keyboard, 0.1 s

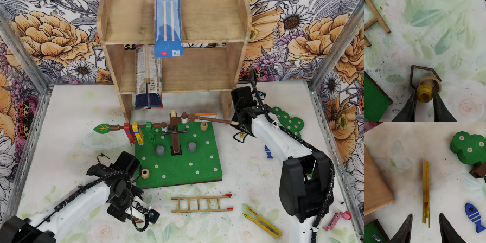R 243 855 520, 22 87 44, 88 2 -48, 40. L -142 880 214, 23 97 -11, -48 2 -87, 24. Camera 926, 1 85 53, 100 -1 0

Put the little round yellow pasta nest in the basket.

R> x1 L> x1
